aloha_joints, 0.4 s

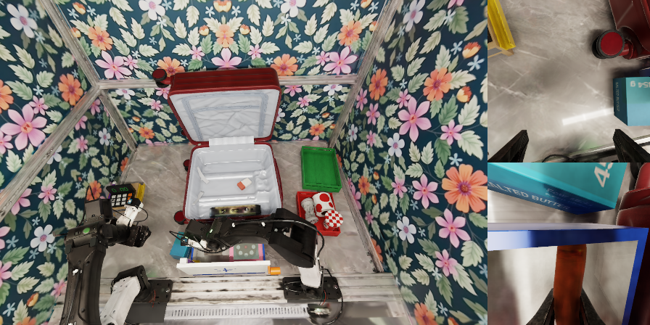R joints 71 109 71 -35 13 -24, 167 65 42, 30 20 -93, 95 1 31, 22. L joints 17 43 47 -70 13 29, 166 318 157, 42 -9 -91, -23 -97 -1, 83. Camera -135 -72 897, 64 0 -77, -2 -100 -2
[0.299, 0.747, 0.823, -1.230, 0.234, 0.501, 0.88, 1.246, 1.894, 1.241, -0.619, 0.236, -0.412, 0.23]

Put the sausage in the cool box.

[0.299, 0.747, 0.823, -1.230, 0.234, 0.501, 0.89, 1.242, 1.926, 1.246, -0.625, 0.229, -0.405, 0.21]
